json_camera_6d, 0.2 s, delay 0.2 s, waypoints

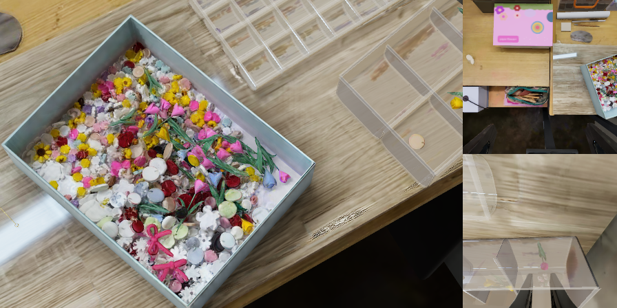R 235 -128 893, 15 49 86, 79 -58 19, 20. L -282 86 532, -24 -9 97, 86 -49 16, 95. Camera 844, 0 -31 -95
{"right": {"position": [0.235, -0.128, 0.893], "rotation": [-0.593, -0.649, 0.477, 0.791, -0.580, 0.194], "gripper": 0.020}, "left": {"position": [-0.282, 0.086, 0.532], "rotation": [-0.456, -0.868, -0.196, 0.858, -0.487, 0.165], "gripper": 0.095}}

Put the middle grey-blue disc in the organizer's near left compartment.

{"right": {"position": [0.224, -0.134, 0.842], "rotation": [-0.588, -0.652, 0.479, 0.795, -0.575, 0.194], "gripper": 0.020}, "left": {"position": [-0.282, 0.086, 0.532], "rotation": [-0.456, -0.868, -0.196, 0.858, -0.487, 0.165], "gripper": 0.095}}
